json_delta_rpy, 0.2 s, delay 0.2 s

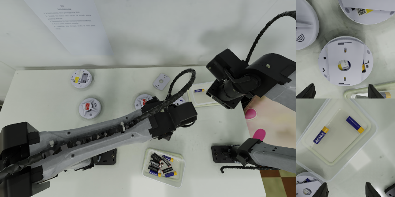R 215 -201 134, 14 -13 -98, -65 -76 1, 49. L 115 32 92, 11 -5 -99, -45 -89 0, 71. Camera 43 73 624, 33 -1 -94, -2 -100 0

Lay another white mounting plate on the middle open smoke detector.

{"right": {"grip": 0.54}, "left": {"position": {"x": 1.0, "y": 0.1, "z": -1.2}, "grip": 0.77}}
